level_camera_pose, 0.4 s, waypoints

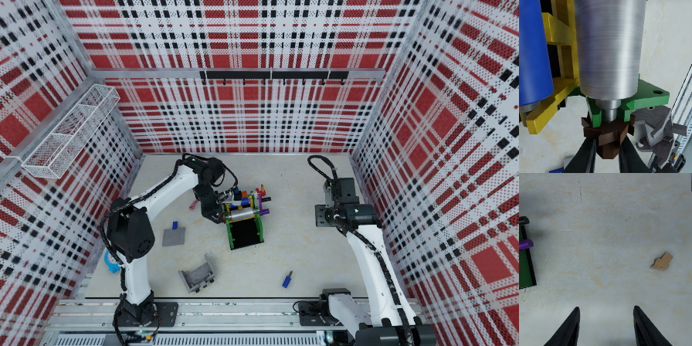R 225 677 381, -1 87 50, 100 0 1, 51. L -153 749 411, 23 95 -22, 23 -28 -93, 20. Camera 879, 0 76 65, 100 0 0
R556669345499587550600500501051 L462687353523595478523472407020

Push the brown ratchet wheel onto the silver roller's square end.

L462687353523595477524472407043
